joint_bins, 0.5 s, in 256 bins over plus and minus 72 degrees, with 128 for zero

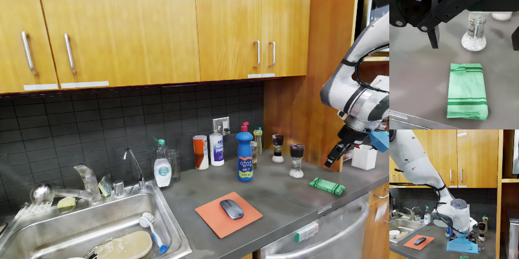R joints -12 -4 -10 -155 61 165 -96, 417 -183 113, 40 10 -91, 25 -97 0, 87. Camera -21 575 441, 90 -38 -21, -40 -91 -8

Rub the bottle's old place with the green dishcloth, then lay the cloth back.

120 114 133 122 110 122 144 254
